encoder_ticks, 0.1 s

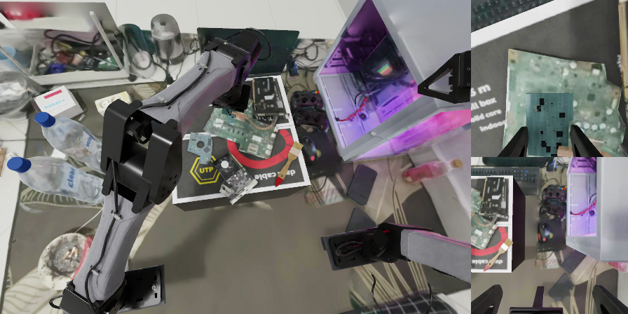R joints -14 76 98 -85 -5 -12, 268 -356 302, 44 -1 -90, 0 -100 1, 92. L joints -37 147 133 -61 -4 -19, 451 -15 21, 25 -8 -96, -31 -95 0, 44. Camera 91 65 565, 33 -12 -94, -15 -99 7
1893,2910,3160,1077,1994,1909,92,1625,3721,3558,1359,1998,1830,44

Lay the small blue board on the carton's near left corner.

1893,2910,3160,1077,1994,1909,92,1640,3625,3437,1387,2002,1846,37
